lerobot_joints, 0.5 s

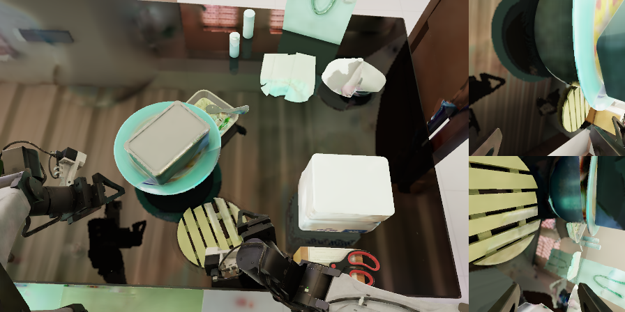R joints 65 79 39 -3 31 -61, 225 -19 123, 72 36 -59, 56 20 81, 60. L joints 20 85 51 -47 44 1, 284 294 101, 32 -60 -73, 14 -73 67, 91. Camera 7 13 903, 44 0 -90, 3 -100 2
{"right_j1.pos": 65.2, "right_j2.pos": 79.0, "right_j3.pos": 39.5, "right_j4.pos": -2.6, "right_j5.pos": 31.0, "right_j6.pos": -61.1, "right_grip.pos": 65, "left_j1.pos": 19.7, "left_j2.pos": 85.1, "left_j3.pos": 50.9, "left_j4.pos": -47.1, "left_j5.pos": 43.7, "left_j6.pos": 1.1, "left_grip.pos": 99}

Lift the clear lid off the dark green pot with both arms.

{"right_j1.pos": 65.4, "right_j2.pos": 96.8, "right_j3.pos": 38.8, "right_j4.pos": 41.9, "right_j5.pos": 35.4, "right_j6.pos": -78.1, "right_grip.pos": 66, "left_j1.pos": 24.3, "left_j2.pos": 97.9, "left_j3.pos": 64.2, "left_j4.pos": -52.9, "left_j5.pos": 56.3, "left_j6.pos": 1.7, "left_grip.pos": 100}
